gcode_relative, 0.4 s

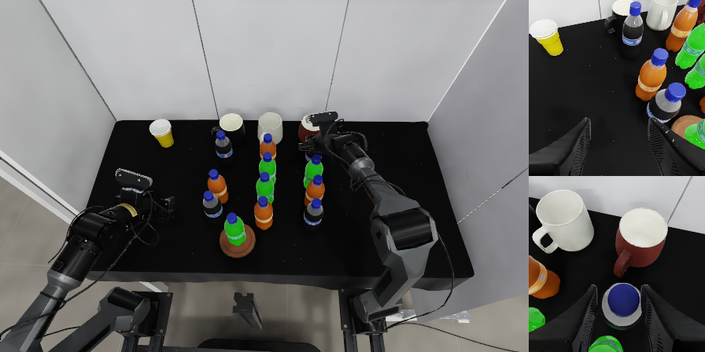R 468 -192 158, 68 17 -72, 23 -97 -1, 37. L 236 229 224, 68 -22 -70, -31 -95 0, 51. Camera -126 -47 912, 52 2 -85, 0 -100 -2

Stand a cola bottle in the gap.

T1 G91 G1 X-0.2 Y2.4 Z10.2 A-0.4 B-0.4 C0.3 S11.7
T2 G91 G1 X0.0 Y0.0 Z0.0 A0.0 B0.0 C0.0 S52.0
